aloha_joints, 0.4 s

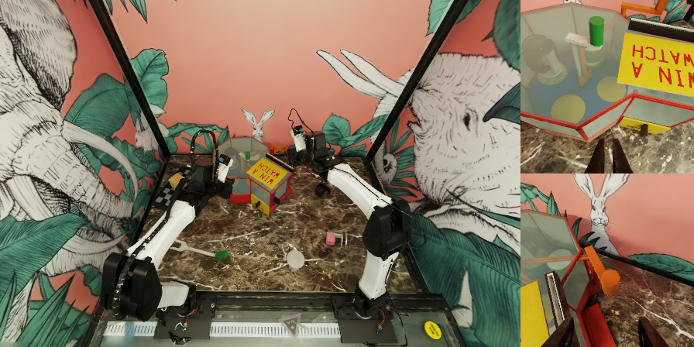R joints 23 109 99 -20 -1 0, 522 -78 256, 79 35 -50, 40 -92 0, 54. L joints -13 77 60 -18 14 4, 384 168 225, 71 -44 -56, -47 -88 8, 6. Camera -122 58 874, 65 0 -76, 1 -100 1
[-0.234, 1.339, 1.045, -0.315, 0.251, 0.076, 0.07, 0.400, 1.911, 1.722, -0.348, -0.013, -0.004, 0.59]

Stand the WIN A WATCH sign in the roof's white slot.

[-0.306, 1.591, 1.352, -0.494, 0.130, -0.036, 0.00, 0.400, 1.911, 1.722, -0.348, -0.013, -0.004, 0.59]
